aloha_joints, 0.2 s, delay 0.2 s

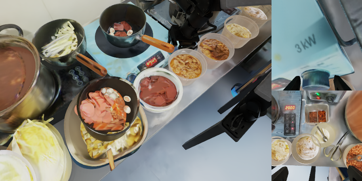R joints -13 75 98 -85 -6 -12, 267 -270 314, 46 2 -89, 1 -100 -1, 92. L joints -3 99 67 -43 -8 29, 363 243 73, 26 15 -96, -48 -84 -26, 53. Camera 111 665 591, 34 -29 -89, -64 -76 0
[-0.047, 1.732, 1.169, -0.743, -0.144, 0.502, 0.57, -0.222, 1.316, 1.703, -1.485, -0.104, -0.208, 1.00]

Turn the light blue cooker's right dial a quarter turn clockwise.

[0.010, 1.788, 1.283, -0.866, -0.048, 0.186, 0.56, -0.222, 1.316, 1.703, -1.485, -0.104, -0.208, 1.00]
